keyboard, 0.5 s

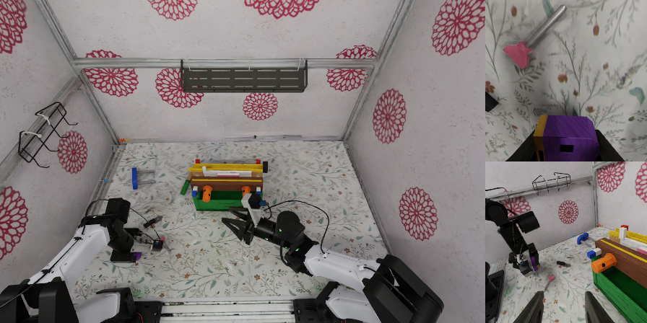R -44 661 340, -91 3 41, 40 21 89, 42. L -374 828 292, -2 100 8, 1 8 -100, 53. Camera 881, -1 77 64, 100 1 0

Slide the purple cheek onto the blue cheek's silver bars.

R> d2 w1 L> d18 r14 w21 i12 q17 l3 x40
